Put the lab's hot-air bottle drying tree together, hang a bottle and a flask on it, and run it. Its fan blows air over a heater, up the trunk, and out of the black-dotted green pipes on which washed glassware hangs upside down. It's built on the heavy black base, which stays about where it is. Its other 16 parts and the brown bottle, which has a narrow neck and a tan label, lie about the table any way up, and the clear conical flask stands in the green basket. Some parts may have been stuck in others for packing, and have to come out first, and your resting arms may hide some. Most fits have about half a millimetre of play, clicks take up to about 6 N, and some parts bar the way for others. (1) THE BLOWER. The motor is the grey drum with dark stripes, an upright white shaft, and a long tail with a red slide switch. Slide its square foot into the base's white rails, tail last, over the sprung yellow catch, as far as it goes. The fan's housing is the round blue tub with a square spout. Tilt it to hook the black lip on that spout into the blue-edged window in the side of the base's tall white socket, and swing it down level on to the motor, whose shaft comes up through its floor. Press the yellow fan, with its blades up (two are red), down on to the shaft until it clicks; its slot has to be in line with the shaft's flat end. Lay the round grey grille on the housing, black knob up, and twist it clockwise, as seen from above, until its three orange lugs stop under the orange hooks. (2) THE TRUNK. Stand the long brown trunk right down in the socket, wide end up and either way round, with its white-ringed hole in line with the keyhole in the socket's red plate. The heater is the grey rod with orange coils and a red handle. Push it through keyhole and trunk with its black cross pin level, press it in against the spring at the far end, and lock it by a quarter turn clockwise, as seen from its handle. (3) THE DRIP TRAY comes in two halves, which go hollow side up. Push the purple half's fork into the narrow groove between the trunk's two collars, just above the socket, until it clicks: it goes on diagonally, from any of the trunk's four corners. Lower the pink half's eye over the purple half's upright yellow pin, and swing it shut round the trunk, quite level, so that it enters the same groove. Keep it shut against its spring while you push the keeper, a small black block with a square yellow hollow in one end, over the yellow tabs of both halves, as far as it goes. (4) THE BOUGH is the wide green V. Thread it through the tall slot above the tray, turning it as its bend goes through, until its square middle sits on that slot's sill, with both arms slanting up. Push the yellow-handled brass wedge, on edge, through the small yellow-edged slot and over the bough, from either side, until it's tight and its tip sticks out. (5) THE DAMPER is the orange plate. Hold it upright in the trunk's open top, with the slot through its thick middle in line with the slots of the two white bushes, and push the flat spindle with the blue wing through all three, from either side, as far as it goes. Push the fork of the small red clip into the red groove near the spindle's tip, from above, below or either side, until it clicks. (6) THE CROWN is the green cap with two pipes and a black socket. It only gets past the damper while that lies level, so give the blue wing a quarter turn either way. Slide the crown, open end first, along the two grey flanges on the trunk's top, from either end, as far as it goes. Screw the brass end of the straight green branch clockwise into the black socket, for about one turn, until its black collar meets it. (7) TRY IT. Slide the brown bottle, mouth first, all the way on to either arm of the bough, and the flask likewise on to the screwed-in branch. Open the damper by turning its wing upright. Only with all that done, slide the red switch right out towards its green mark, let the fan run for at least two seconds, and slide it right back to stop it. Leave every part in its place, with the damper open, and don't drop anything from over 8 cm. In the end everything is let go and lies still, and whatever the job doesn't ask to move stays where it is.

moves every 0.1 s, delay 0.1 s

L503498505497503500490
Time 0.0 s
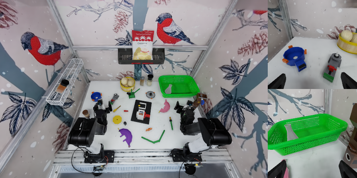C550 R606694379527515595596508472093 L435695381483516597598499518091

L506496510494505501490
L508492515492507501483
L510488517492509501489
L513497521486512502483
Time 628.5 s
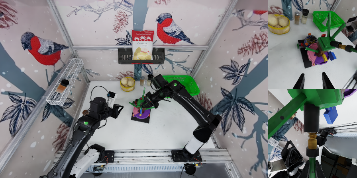C550 R512650344428568486559549436010 L478654346558551564582470451029

R500496498
R500496498
R501496498
R501496499
R501496499
R502495499
R501496498
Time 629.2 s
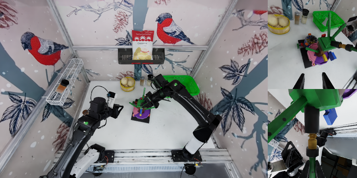C550 R512650344429569487559549436010 L478654346558551564582470451029

R500496498
R499496498
R499496497
R499496497
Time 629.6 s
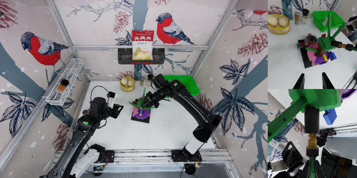C550 R512650344429569487559549436010 L478654346558551564582470451029

R499496497
R499496498
R499497498
R499497498
R499497498
R499497498
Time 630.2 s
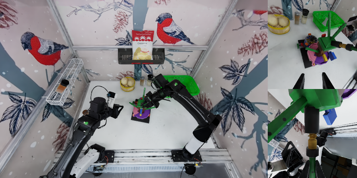C550 R512650344429569486559549436010 L478654346558551564582470451029

R499497498
R499498498
R499498499
R500499499
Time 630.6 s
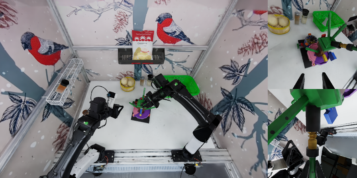C550 R512649344428568486559550436010 L478654346558551564582470451029

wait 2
R499501499
hold
R499502499
R498503499
R498503499
R499503499
R499503500
R500503499
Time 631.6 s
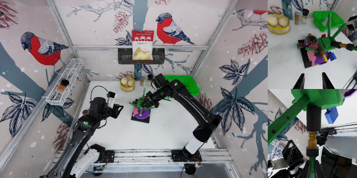C550 R512649344428568486559550437010 L478654346558551564582470451029

R500503499
R501503499
R501502500
R501502500
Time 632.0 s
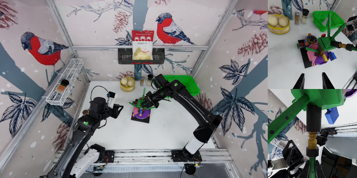C550 R512649344427567486559551437010 L478654346558551564582470451029

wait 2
R501502501
R501503502
R501504503
R501505504
R501505503
R500504503
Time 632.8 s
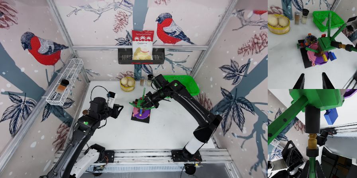C550 R512650344428567486559550436010 L478654346558551564582470451029

R500503503
R500502503
R500503503
R500502503
R500503502
R500503502
R500502502
R499502501
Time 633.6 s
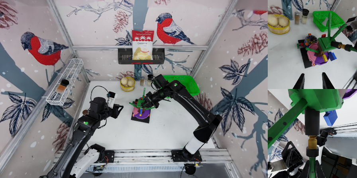C550 R512650344428568486559550436010 L478654346558551564582470451029

hold
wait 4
R499502502
R500503503
R500504504
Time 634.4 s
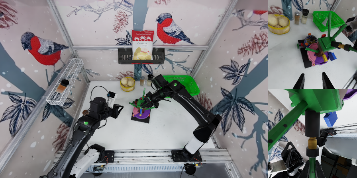C550 R512651345428568486559550436010 L478654346558551564582470451029

R501504504
R501504504
R501503504
R500502502
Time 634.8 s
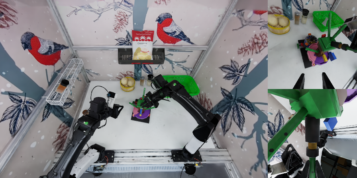C550 R513653346428568486559550436010 L478654346558551564582470451029

hold
hold
hold
hold
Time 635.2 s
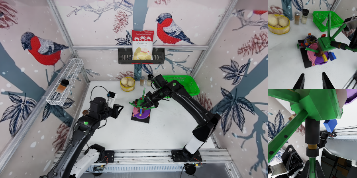C550 R512653347428568486559550437011 L478654346558551564582470451029

R500500499499500500521
R500500499499500500521
R500500499499500500517
hold
hold
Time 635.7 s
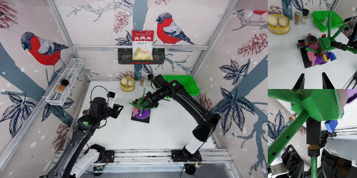C550 R512653347428568486559550437030 L478654346558551564582470451029

hold
R507494500 L503497502495495496500
R514488501 L505494504491490493500
R525481503502499500500 L507489504488485491500
R531475503506497501500 L507487504486481490500
R534482500511493502500 L505487502486478489500
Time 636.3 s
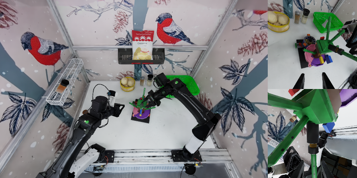C550 R518649350427568488558551436030 L482650347556552564583460461029

R534493498515490502500 L503489501485476489500
R536501493520487502500 L502487496486474489505
R537501490523486502500 L501485493487473489505
R537498488527484503500 L500483487487472490500
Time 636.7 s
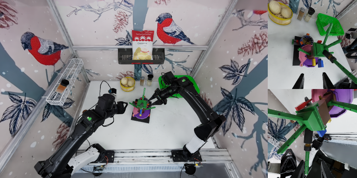C550 R531652351428569492563560450030 L488645345549556566582446485033

R534498489528484504500 L497482483488471490500
R530500490528483504500 L496481479488470491500
R527501491529483505500 L494481476488469492500
R522499492529483505500 L497486480487468492500
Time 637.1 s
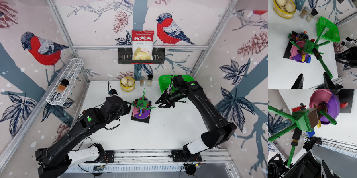C550 R542655349427568498566570473030 L494635336543558569576435507033

R519498492530483505500 L500491484487468493500
R515495493530483505500 L504500491487468494500
R513495494530483505500 L508504494488469495500
R511494495529484505500 L511509498489472494500
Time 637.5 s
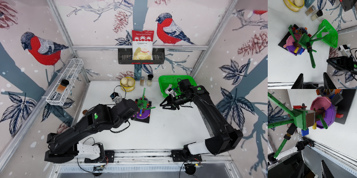C550 R548657348425566504566575499030 L502632332532565569565432534033

R508494495528485505500 L511511499490476494500
R504492496523488504500 L504510500493481496500
R502491496521489504500 L502509501495488496500
R502490497519490504500 L502508502496493496500
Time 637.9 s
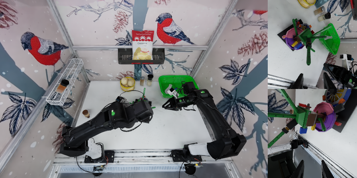C550 R551658348422562508563575520030 L507635332526568568553431549033

R502491497518491504500 L504508502497496496500
R502491497516492503500 L507510501497498496500
R501490496515493503500 L504511504498498499500
R501490496514494503500 L501510506499497500500
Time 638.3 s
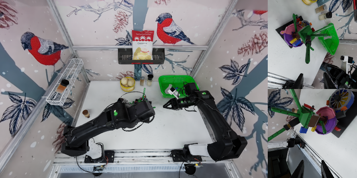C550 R552657348421560511560573532030 L510637332528569567550430551033

R501491496514494503500 L498509507500497501500
R500491496514494503500 L498511508500497503500
R500491497513494503500 L497510508500497503500
R499491496510495503500 L497508506500497503500
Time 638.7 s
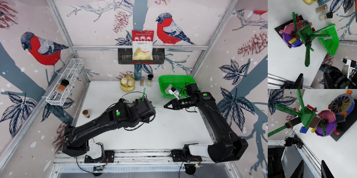C550 R553657348420558513558570542030 L511638334528569567548429552033

R499491496508496503500 L497508503500498503500
R498491495506497502500 L496507502499498504500
R499491495504498502500 L496508502499498504500
R498491495504499502500 L496507502500499504500
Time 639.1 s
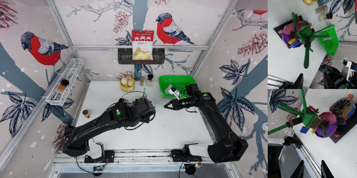C550 R553657348419557513556569546030 L511638334527569567547429553033

R498491495503499502500 L496506502500499504500
R499492496503499502500 L496506502500499504500
R499496497 L496505502500499503500
L496504501500499503500
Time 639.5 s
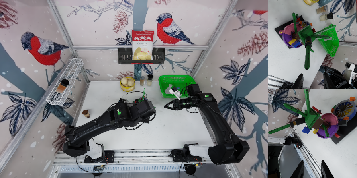C550 R552655347418555514555568548030 L511639334526569567548430553033

L497503501
L498500501
L499499501
hold
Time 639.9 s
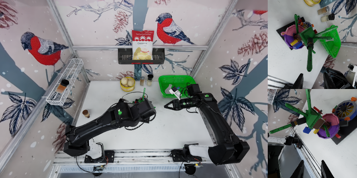C550 R552655347418555514554569548030 L510640334524570567549431554033

hold
hold
L501505505500498500500
L502511511501496500500
L504518516501495500500
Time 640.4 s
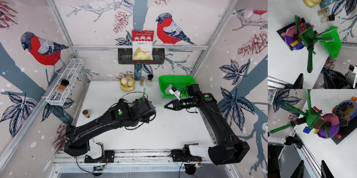C550 R552655347418555514554569548030 L509642336521570568549432555033

L507521518501495500500
L509518518501495499500
L510514517501495499500
L509510514501496499500
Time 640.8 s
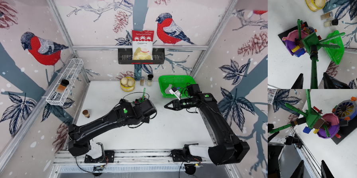C550 R552655347418555514554569548030 L510648341516571569548433557033

L507509512501498498500
L506508510
L505507509
L506504507
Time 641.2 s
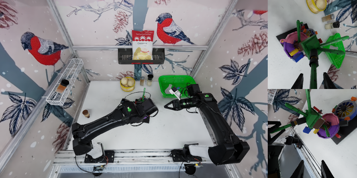C550 R552655347418555514554569548030 L511652345514570570546433559033

L506503504
L506504504
L506505505
L506506505
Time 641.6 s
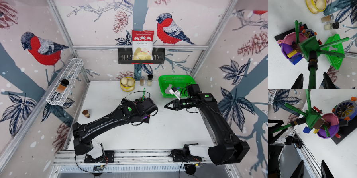C550 R552655347418555514554569548030 L511653346513570570545432558033

L506504503
L506503501500503499500
L506502499500503499500
L505502499
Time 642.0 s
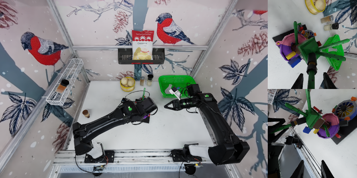C550 R552655347418555514554569548030 L511653348514569571545432558033

L505502499
L505501499
L504501498
L503501498
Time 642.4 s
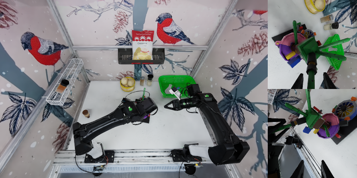C550 R552655347418555514554569548030 L512654348515569571546432557033

L502501498
hold
hold
hold
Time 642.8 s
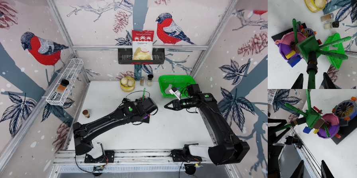C550 R552655347418555514554569548030 L512654347515570570546432557033

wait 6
L499499500500500500494
L499498500500500500494
L499498500500500500489
L499499500500500500489
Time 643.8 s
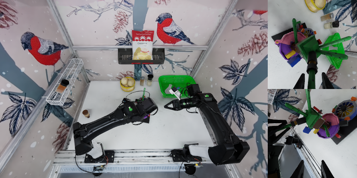C550 R552655347418555514554569548030 L512654347515570570546432557024

L499499500500500500489
L500499500500500500490
L500499500500500500492
L500499500500500500494
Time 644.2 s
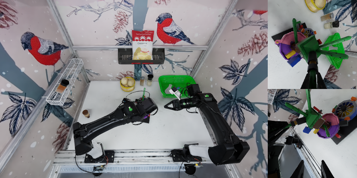C550 R552655347418555514554569548030 L512654347515570570546432557011

L500498500500500499495
L500498500500500499495
L500499500503513513504
L500499500506526526500
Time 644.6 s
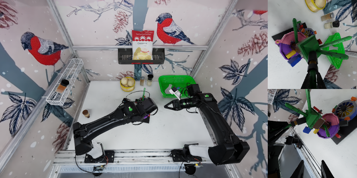C550 R552655347418555514554569548030 L512654347515570570549433556011

L500499500508536537500
L500499501510542543500
L500499501510545546500
L500499501511546547500
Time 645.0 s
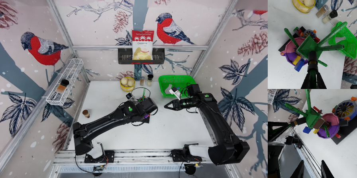C550 R552655347418555514554569548030 L512654347516570570585455526011

L500500501511547548500
L500500501511547548500
L500500501511547549500
L500500501511547549500
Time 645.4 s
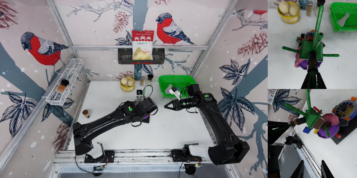C550 R552655347418555514554569548030 L512654347516570570597503475011

L500501502511547549500
L500501502511547549500
L500501502511547549500
L500501502511547548500
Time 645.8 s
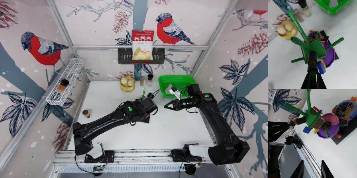C550 R552655347418555514554569548030 L512654347516570569570542442011

L500501502511547548500
L500501502511546548500
L500501503511546548500
L500501503511546548500
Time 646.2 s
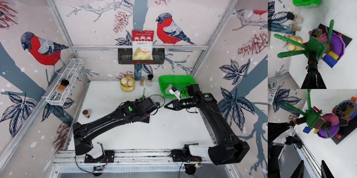C550 R552655347418555514554569548030 L512654347516570569504569428011

L500501503511546548500
L500502504511546548500
L500501504511546548500
L500501504511546548500
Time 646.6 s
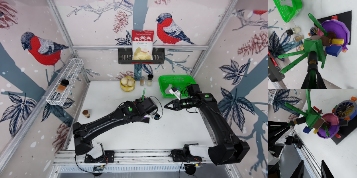C550 R552655347418555514554569548030 L512654348516571569449566444011

L500501504511546548500
L500501505512546548500
L500501505509533534500
L500501505506520521500
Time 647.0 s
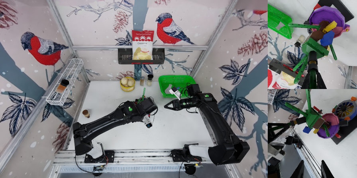C550 R552655347418555514554569548030 L512654348515571569408535484011

L500501505503509510500
L500501505502503504500
L500501505
L500501505
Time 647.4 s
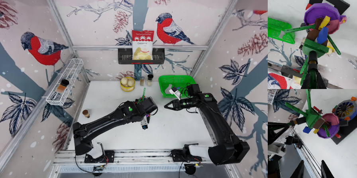C550 R552655347418555514554569548030 L512654348515571569405529491011

L501501504
L501501504
L501501503
L501501503
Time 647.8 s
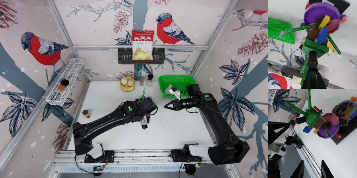C550 R552655347418555514554569548030 L512654348515570569405530491011

L500501502
hold
hold
hold
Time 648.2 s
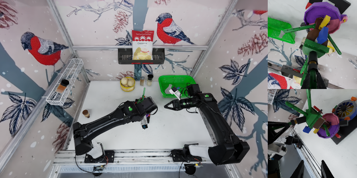C550 R552655347418555514554569548030 L512654348515570569405530491011

L500500501500499500518
L500500501500500500518
L500501500500500500513
L502503497
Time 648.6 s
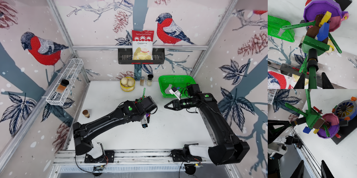C550 R552655347418555514554569548030 L512653350515569571405531490028

L502504496
L502503496
L502503496495486484500
L501502496491470468500
L501502497488457455500
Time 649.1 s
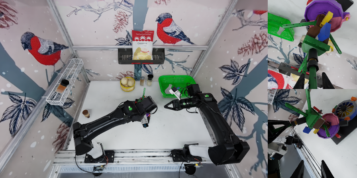C550 R552655347418555514554569548030 L512654350514569571411540479028

L500502496487451448500
L501501496487448445500
L501501497486446443500
L501501497486445442500
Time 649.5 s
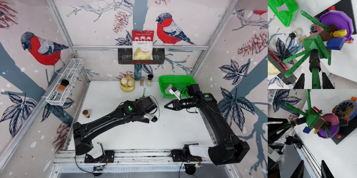C550 R552655347418555514554569548030 L511654350514569571469571437028

L501501497486444441500
L501500497486444441500
L501500497486444441500
L501500496486444441500
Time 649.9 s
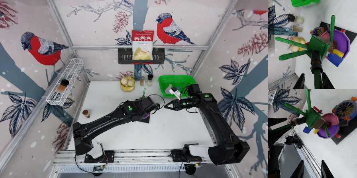C550 R552655347418555514554569548030 L511654349514569571536563431028

L501500496486444441500
L501499497486444441500
L501499497487444441500
L501498497487444441500
